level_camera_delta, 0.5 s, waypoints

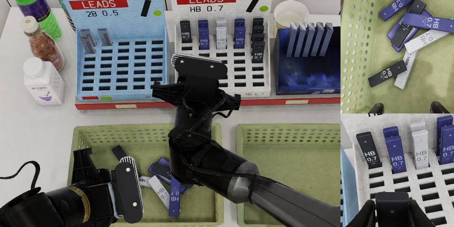R -19 691 427, 6 47 88, 98 16 -15, 19. L -161 682 214, 19 88 43, 16 41 -90, 30. Camera 879, -9 89 45, 99 10 0

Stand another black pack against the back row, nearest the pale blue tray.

R472514528519488480488 L502500499476399448499
